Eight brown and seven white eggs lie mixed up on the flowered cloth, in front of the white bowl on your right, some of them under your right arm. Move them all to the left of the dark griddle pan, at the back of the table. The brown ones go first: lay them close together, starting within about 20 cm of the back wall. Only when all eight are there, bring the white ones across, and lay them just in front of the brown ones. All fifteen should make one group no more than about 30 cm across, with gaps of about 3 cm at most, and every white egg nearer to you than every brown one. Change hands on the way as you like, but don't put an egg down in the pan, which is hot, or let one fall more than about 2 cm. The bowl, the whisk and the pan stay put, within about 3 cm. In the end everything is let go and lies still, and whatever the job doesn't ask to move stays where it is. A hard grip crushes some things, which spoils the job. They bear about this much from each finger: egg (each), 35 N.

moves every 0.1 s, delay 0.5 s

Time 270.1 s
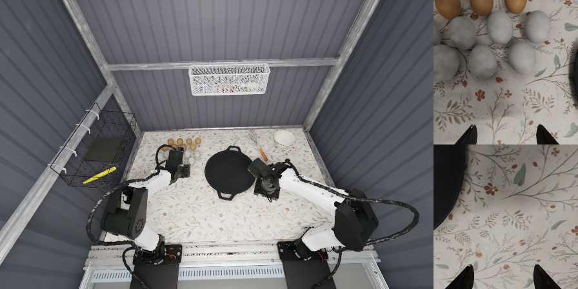C550 R553698344515598515595491469055 L456697382502579562600503493056

L495504483498503500500
L495505483497503500500
L495505483497502499500
L495504484497502499500
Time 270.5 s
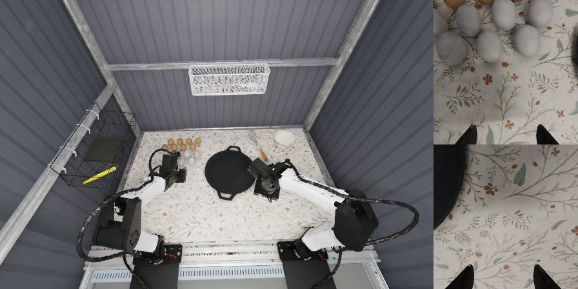C550 R553698344515598515595491469055 L452696375504579562599503489056

L495504484498502499500
L496505485497502500500
L497505487497501500500
L499505490
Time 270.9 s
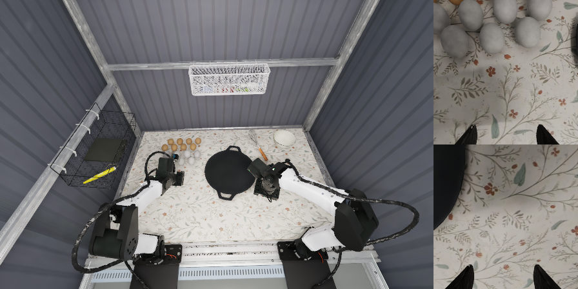C550 R553698344515598515595491469055 L451696372506578562599503487056

L499506491
L499506492
L499505492
L499505492
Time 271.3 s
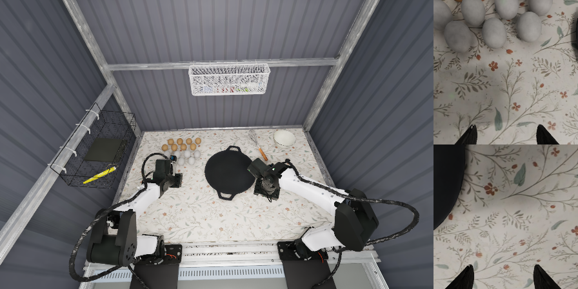C550 R553698344515598515595491469055 L449696369507578562599503486056

L499504493
L500502496
hold
hold
hold
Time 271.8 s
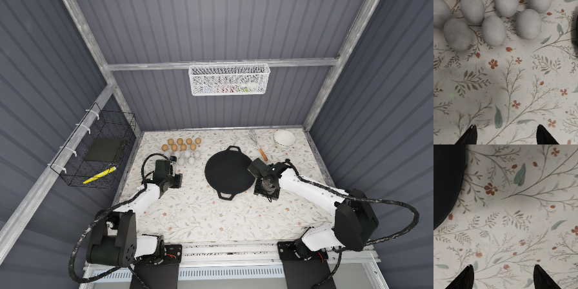C550 R553698344515598515595491469055 L449696369507579561599503485056

hold
hold
hold
hold
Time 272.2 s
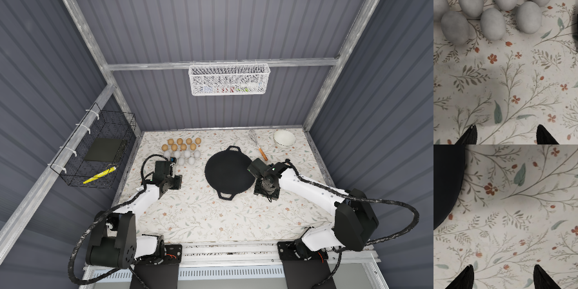C550 R553698344515598515595491469055 L449697367507580560599503485056

hold
hold
hold
hold
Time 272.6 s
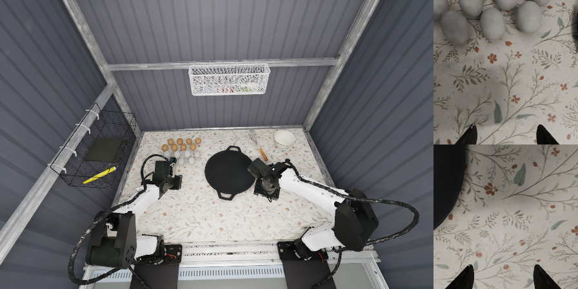C550 R553698344515598515595491469055 L449697367507580560599503485056

hold
hold
hold
hold
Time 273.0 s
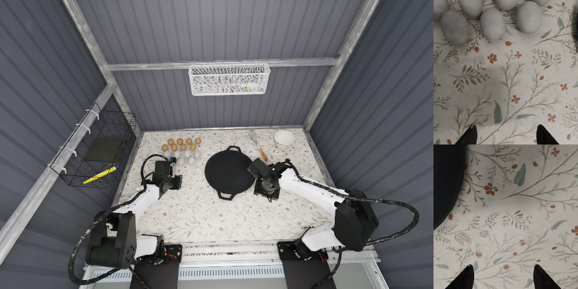C550 R553698344515598515595491469055 L449697367507580560599503485056

done
